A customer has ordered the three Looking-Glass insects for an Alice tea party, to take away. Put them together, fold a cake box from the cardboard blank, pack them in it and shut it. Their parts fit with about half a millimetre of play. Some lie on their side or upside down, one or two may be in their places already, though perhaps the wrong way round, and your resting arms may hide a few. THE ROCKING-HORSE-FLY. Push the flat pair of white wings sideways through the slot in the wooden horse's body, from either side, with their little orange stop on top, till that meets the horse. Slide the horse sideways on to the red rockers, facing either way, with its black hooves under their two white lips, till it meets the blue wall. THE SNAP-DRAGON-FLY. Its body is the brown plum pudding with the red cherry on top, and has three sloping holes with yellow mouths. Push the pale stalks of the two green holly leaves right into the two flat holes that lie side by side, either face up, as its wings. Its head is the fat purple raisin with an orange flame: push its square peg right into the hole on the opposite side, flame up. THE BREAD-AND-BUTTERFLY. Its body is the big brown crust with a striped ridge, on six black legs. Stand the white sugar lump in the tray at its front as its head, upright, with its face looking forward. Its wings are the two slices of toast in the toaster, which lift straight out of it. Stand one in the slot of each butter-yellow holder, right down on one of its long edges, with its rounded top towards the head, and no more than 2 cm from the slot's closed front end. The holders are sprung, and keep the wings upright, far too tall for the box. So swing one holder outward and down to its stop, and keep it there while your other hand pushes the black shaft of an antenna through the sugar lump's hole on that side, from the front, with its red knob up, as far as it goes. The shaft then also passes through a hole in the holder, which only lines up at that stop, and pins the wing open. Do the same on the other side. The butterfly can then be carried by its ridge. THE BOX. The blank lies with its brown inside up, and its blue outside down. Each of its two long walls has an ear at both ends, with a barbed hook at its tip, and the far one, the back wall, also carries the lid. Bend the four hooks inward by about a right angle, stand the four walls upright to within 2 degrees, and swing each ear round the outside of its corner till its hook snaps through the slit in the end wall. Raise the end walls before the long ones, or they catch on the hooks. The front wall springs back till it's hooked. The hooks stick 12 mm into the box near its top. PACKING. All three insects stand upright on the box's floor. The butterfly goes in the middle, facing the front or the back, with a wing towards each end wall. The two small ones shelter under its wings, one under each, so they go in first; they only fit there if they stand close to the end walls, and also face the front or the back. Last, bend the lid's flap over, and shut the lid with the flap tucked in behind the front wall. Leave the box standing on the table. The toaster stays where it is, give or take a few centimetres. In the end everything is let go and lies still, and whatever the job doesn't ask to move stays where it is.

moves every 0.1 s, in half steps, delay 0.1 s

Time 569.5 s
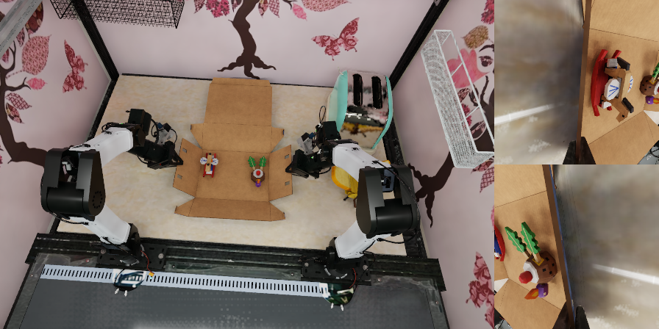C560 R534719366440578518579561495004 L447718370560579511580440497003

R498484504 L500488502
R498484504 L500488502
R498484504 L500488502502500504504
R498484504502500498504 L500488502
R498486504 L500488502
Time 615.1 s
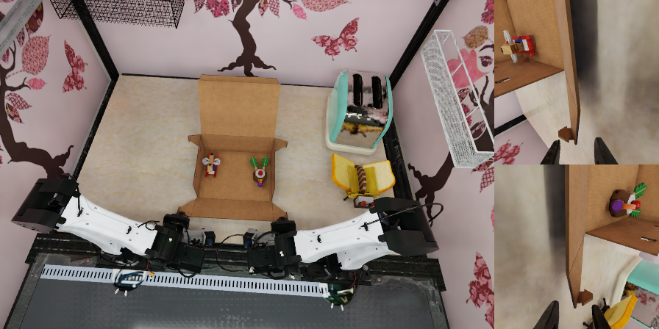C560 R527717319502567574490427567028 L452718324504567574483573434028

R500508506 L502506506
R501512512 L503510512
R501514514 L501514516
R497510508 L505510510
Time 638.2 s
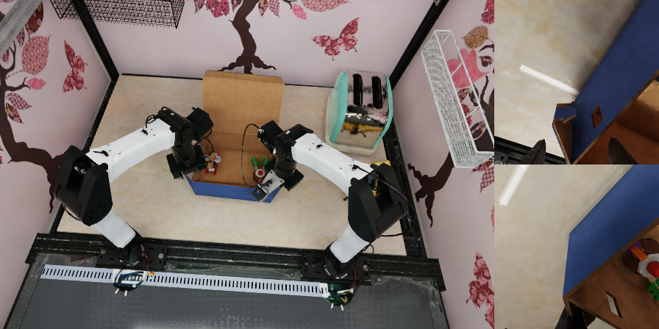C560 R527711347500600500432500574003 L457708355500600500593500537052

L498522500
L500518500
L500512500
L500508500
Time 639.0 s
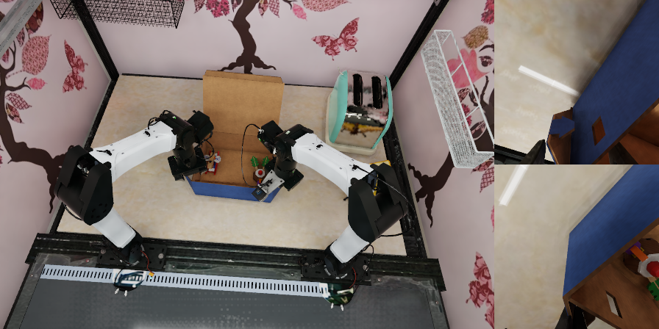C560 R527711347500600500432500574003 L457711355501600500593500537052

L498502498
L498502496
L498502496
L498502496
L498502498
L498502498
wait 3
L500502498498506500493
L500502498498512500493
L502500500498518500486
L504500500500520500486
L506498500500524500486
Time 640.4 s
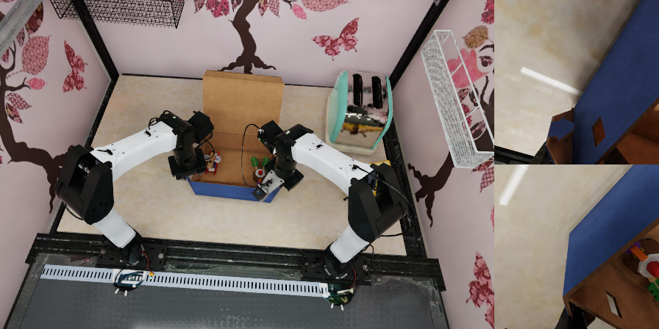C560 R527711347500600500432500574003 L457712355500600499595500532038

L508498501500530500486
L510498501502534500486
L508496499500536502489
L504496498500538504489
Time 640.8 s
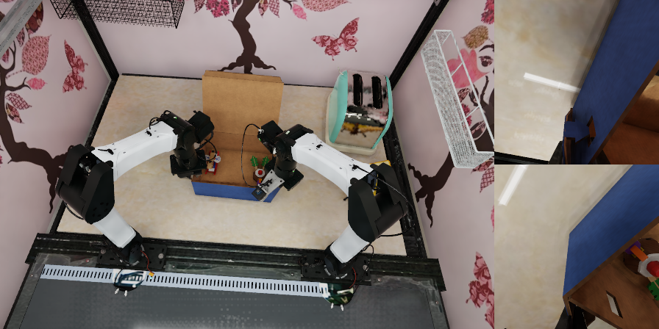C560 R527711347500600500432500574003 L458712355502600499598498519018

L504494500500540504493
L504492500502540504492
L506490502502538504493
L504490504504526502495
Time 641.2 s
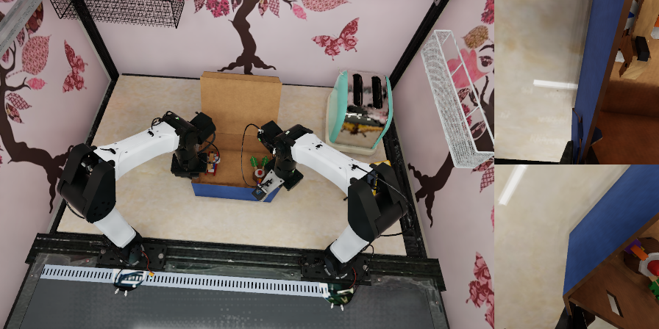C560 R527712347500600500432500574003 L459713354501600498600499499006

L507490510504512502495
L507490510504506500500
L507490510504506500500
L507490510506506500514
L507490510504506500496
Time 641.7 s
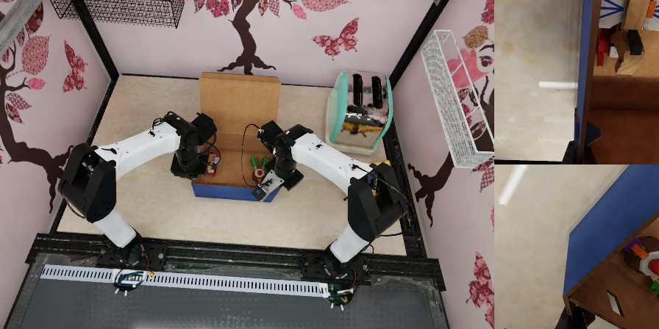C560 R527712347500600500433500574003 L459713354500600497600500493006

L507490510504506500495
L507490510506504500495
L507490508504504500500
L507490508504504500500
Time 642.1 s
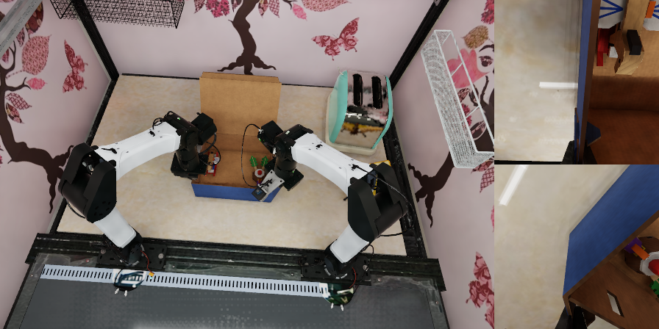C560 R527712347500600500433500574003 L459713354500600497600500493005

L507490508504504500514
L507490508504504500496
L507490508504504500495
L505490508504502500495
L504490506
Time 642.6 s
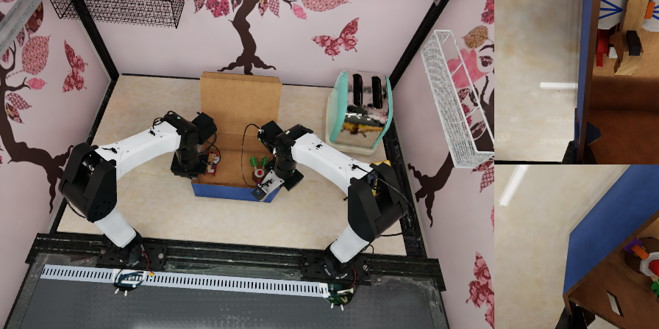C560 R527712347499600500433500574003 L459713354500600497600500492005

L504492506
L504494506504502498514
L504494506504502498496
L504494506504502498495
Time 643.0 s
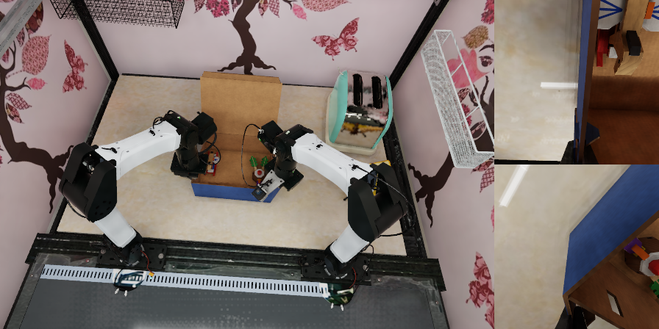C560 R527712347499600500433500574003 L459712354499600497600501491006

L504494506504500498495
L504494506
L504494506
L504494506504502498514
L504494506504502498496
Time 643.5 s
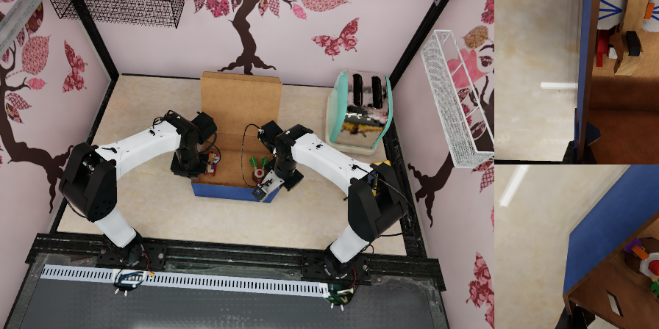C560 R527712347499600499433500574003 L459712354499600497600500492006

L504494506504500498495
L504494504504500500495
L504494504
L504494504
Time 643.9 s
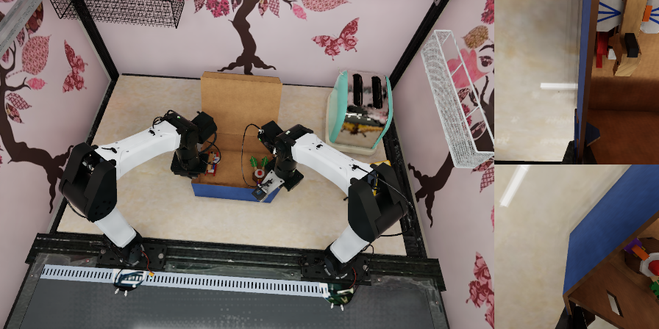C560 R527712347499600499433500574003 L459712354500600498600500491005

L504494504504500500514
L504494504504500500496
L504496504504500500495
L502496500502500500495
hold
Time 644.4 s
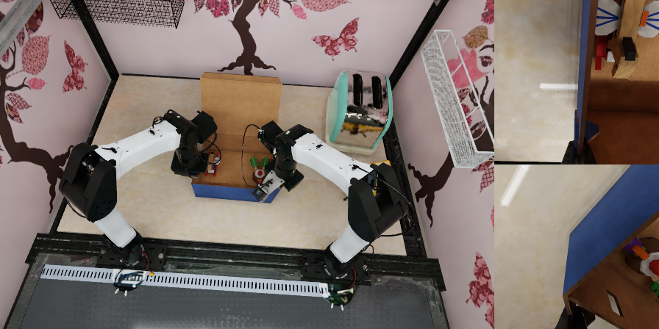C560 R527711347500600499433501574003 L459712355500600498600500492005

hold
L502496500502502500514
L502498500502502500496
L502498500502502500495
L502498500502500500495
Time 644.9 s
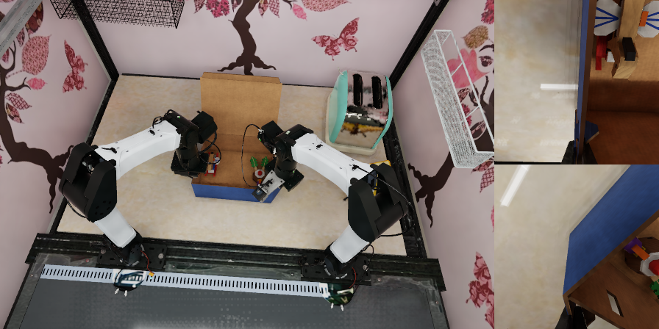C560 R527711347500600499433500574003 L459712355500600498600500492005

hold
hold
L502498500502502500514
R500500502500500500514 L500498500500500500507
R500500500500500500509 L500500500
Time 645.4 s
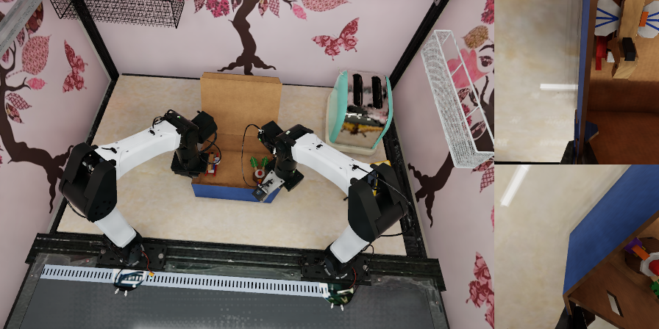C560 R527711347500600499433500574004 L459712355500600499600500491010

R500500500500500500506
hold
R500490500 L500488502
R498478502502500500500 L502476504
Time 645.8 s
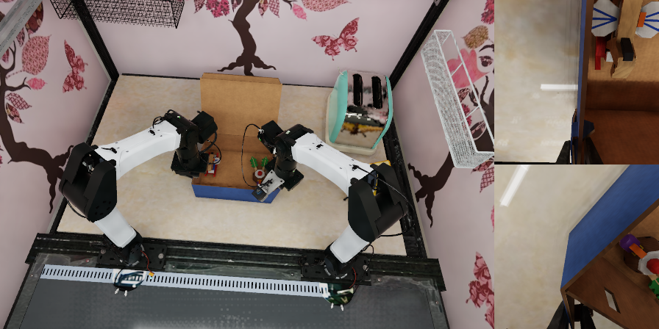C560 R527711347500600499433500574012 L459712355500600499600500491012

R498464502 L502462502502498498500
R502456498 L500456500
R504446496 L500446496
R506440494 L497436492
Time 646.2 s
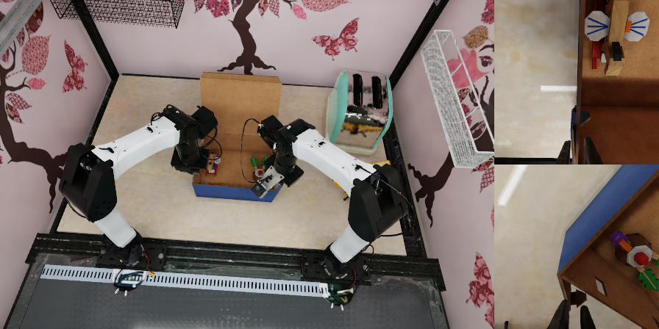C560 R526706349498600501433498574012 L460707357501600501600500491012

R511460487 L493454488
R513480483494500496500 L491476483494498502500
R515500481492500495500 L489492481494498502500
R511502485494500496500 L491494487
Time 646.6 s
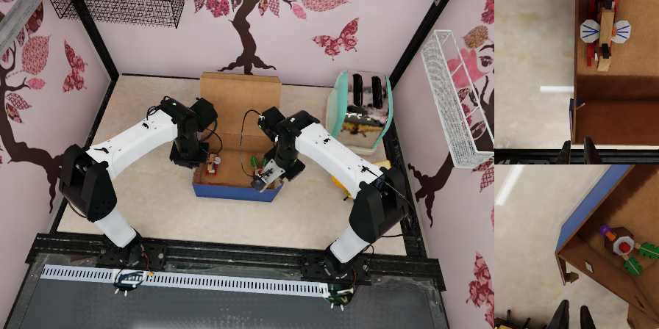C560 R526699349498600503433496574012 L460701357501600501600499491012

R507502489 L495494490
R505502490 L495494490
R505502490 L497494492
R505502490 L495494492
R505502492 L495494492
R505502492 L497494492
R505504492 L495494492
R505504492 L495494492
R505504490 L497494492
R505502490 L497494492
R505502490 L495494492
R503504492496516498540 L497494492
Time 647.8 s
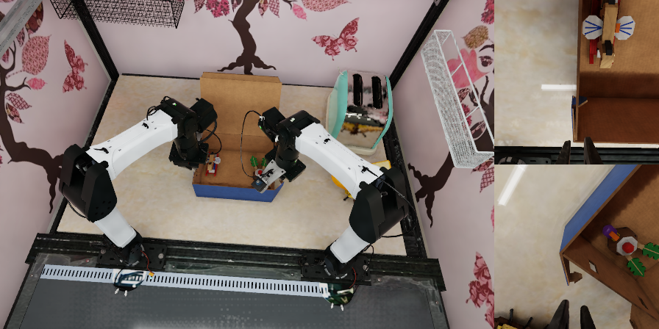C560 R526699348498600502433497574012 L460701357500600500600500491012

R503504492496534498540 L497494492
R503504492496548498522 L497494492
R503504492496556498500 L497494492
R503504492496560498500 L497494492
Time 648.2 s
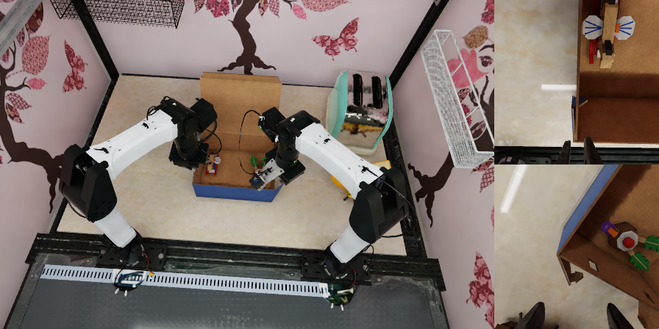C560 R526699348498600502443497582051 L460701357500600500600500491012

R503504492496562500500 L497494492
R503506492496562498500 L498494494
R501506492494564498500 L500494494
R502506494494564498500 L500498496
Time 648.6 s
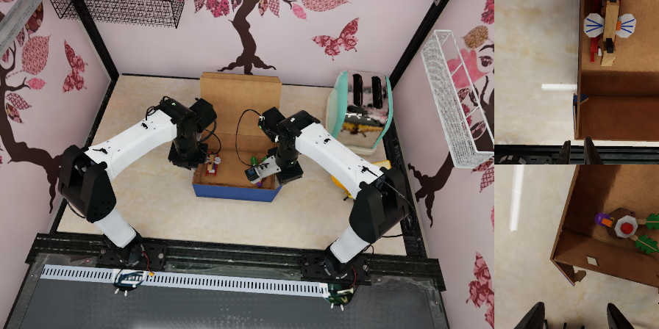C560 R526699348498600502468498595051 L460700356500600500600500491012

R502506494496564498500
R500506494496564500500
R500506494496562500500
R498506494496562500500
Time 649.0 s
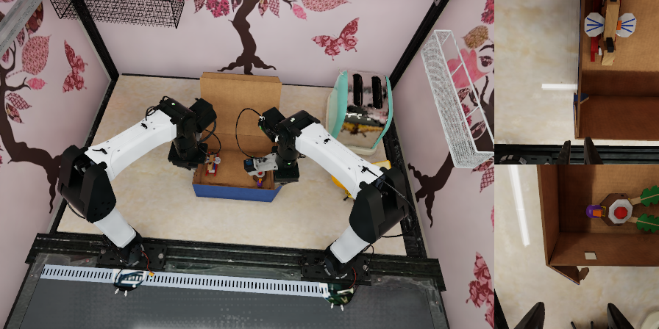C560 R526699348498600502497498600051 L460700356500600500600500491012

R498508494496562500500
R498508494496564498500
R498508494496564498500
R496508494496562498500
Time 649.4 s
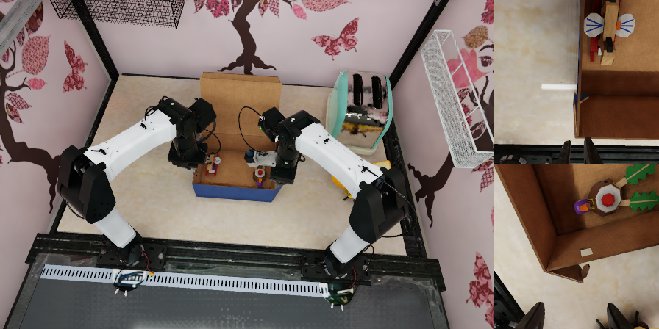C560 R526699348498600502526499597051 L460700356500600500600500491012

R498508496496562498500
R498508496496562498500
R496510496496562498500
R496510496496562498500
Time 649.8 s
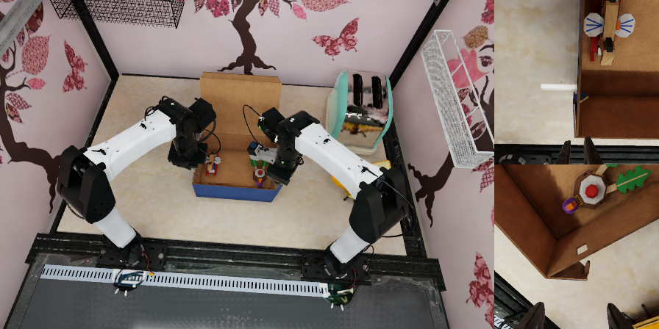C560 R526699348498600502552499585051 L460700356501600500600500491012

R496510496496562498500
R496510498496564498500
R496510498496564498500
R496510498496562498500
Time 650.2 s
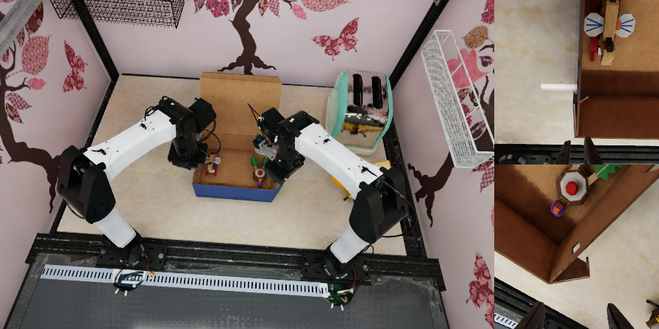C560 R526699348498600502575500567051 L460700356500600500600500491012

R494510498496562498500
R494510498496562498500
R494512498496562498500
R494512498496562498500
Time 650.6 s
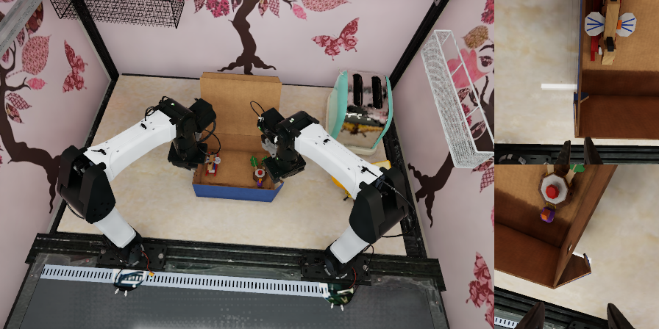C560 R526699348499600502591501542051 L459700356500600500600500491012

R494512500496562498500
R494512500496562498500
R494512500496562498500
R494512500498562498500
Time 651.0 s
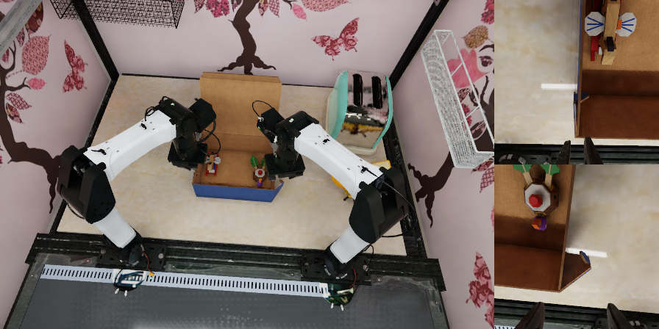C560 R526699348499600502599501515051 L459700356500600500600500491012

R492512501498562498500
R492512501498562498500
R494514500498564498500
R494514502498564498500
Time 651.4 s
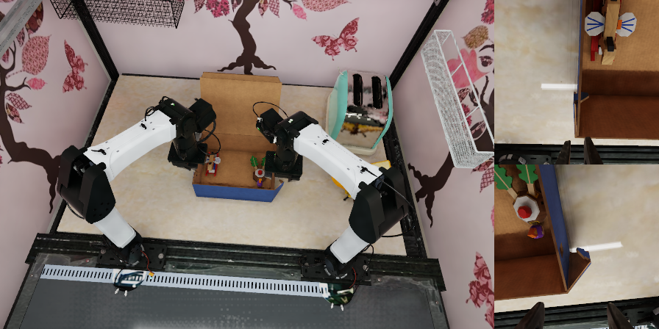C560 R525699347498600501599502486051 L459700356500600500600500491012

R494514502496564498500
R496520502496550498500
R494526502498538498500
R496530502498528496500
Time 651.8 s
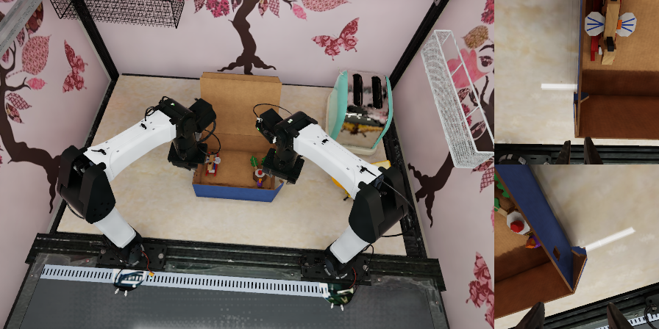C560 R525699347498600501592502460051 L459700356500600500600500491012

R498536500498522496500
R500534498496516494500
R500530498496510494500
R500524498498506494500
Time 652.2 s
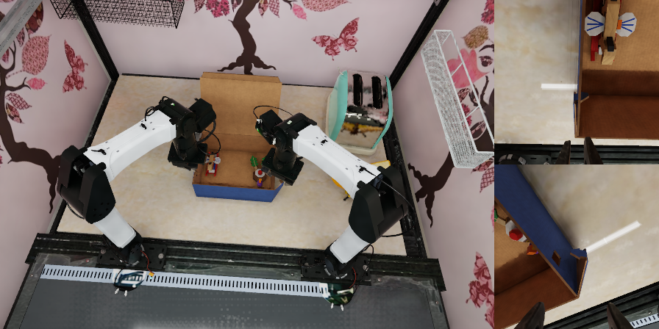C560 R524701348498600501587503451051 L459700356500600500600500491012

R500524498498504494500
R500524498498502494500
R502524496496502494500
R502524496496502494500
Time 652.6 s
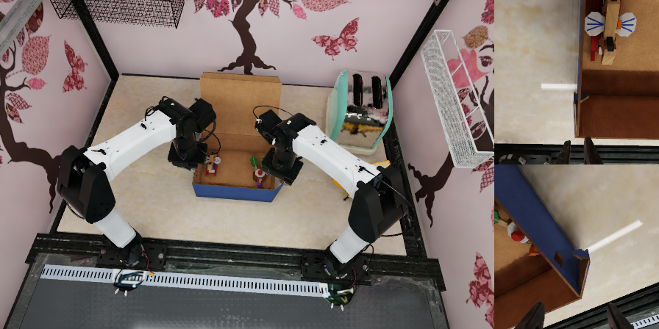C560 R524701348497600502587503450051 L459700356500600500600500491012

R504524496496502494500
R504524496496502494500
R504524496496502494500
R504524496496502494500
R504524496496502494500
R502520496498502494500
R500512498
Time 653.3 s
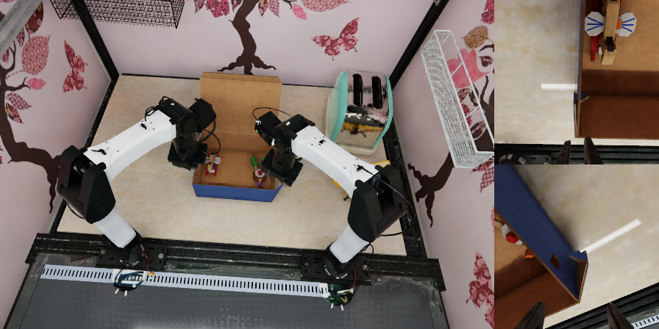C560 R524703348499600500586501449051 L459700356500600500600500491012

hold
hold
R504500502
R504500502
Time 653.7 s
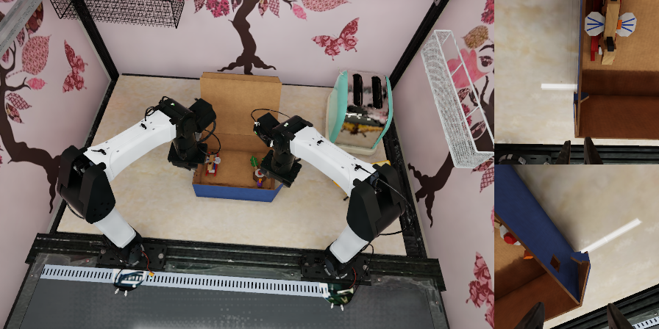C560 R524704348499600500586501449051 L459700356500600500600500491012

R504500502
R504500502
R504500502
R504500502
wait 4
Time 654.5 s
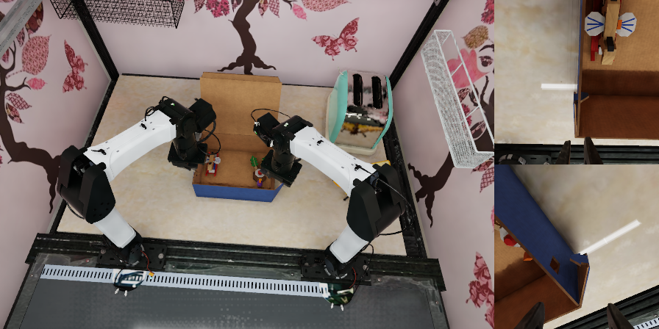C560 R524704348499600501586501449051 L459700356500600500600500491012

hold
R500512500498496500500
R500522500498494500500
R500530500498492500500
R498522502500494500500
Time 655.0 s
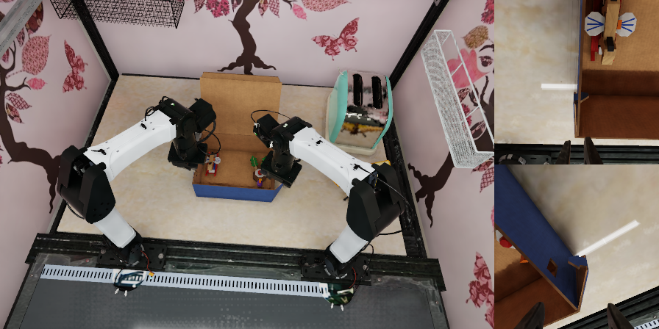C560 R525705348500600500586500450051 L459700356500600500600500491012

R496516504502494502500
R494516506502492504500
R496518504500492502500
R496520504500492502500
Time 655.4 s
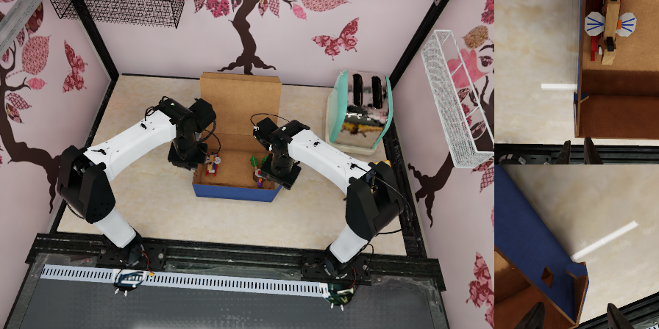C560 R525708347501600500587499451051 L459700356500600500600500491012

R496520504502492502500
R498516504500494502500
R496508504502494502500
R496502506502496504500
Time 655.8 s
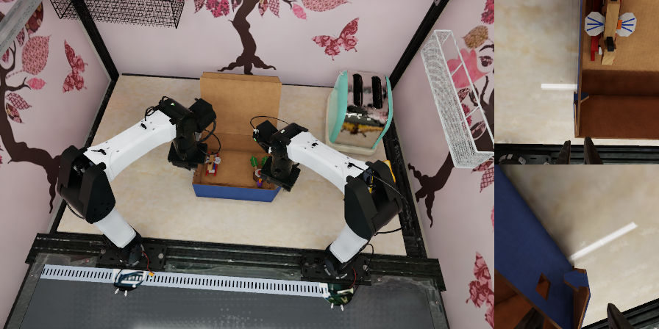C560 R525711347501600499588499453051 L459700356500600500600500491012

R496500504
hold
hold
R500500502500496502493
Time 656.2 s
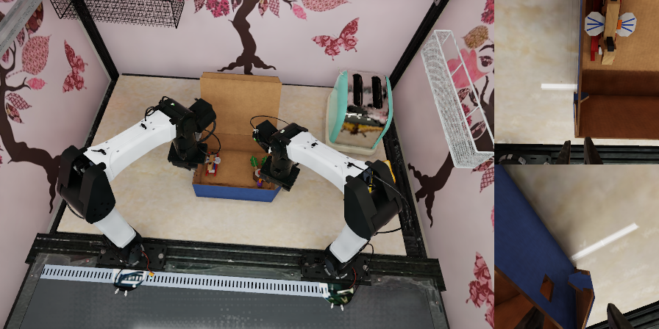C560 R524711348501600500588499453051 L459700356500600500600500491012

R500500500500496502493
R500500500500498502489
R500500500500498502492
R498500502500498502495
